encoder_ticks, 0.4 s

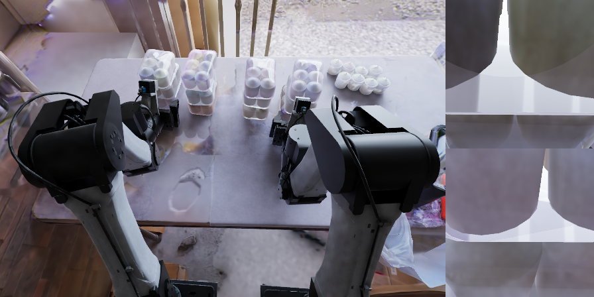R joints 6 126 34 79 12 2, 460 -143 26, 97 -12 -22, -12 -99 1, 75. L joints 17 128 48 64 21 6, 504 237 26, 96 -9 -26, -9 -100 0, 75. Camera 62 14 560, 47 6 -88, 6 -100 -4
2111,3486,2433,2948,2188,2073,75,2242,3507,2598,2771,2289,2114,75

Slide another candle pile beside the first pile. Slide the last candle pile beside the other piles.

2109,3482,2434,2945,2193,2077,68,2238,3512,2599,2771,2298,2113,65
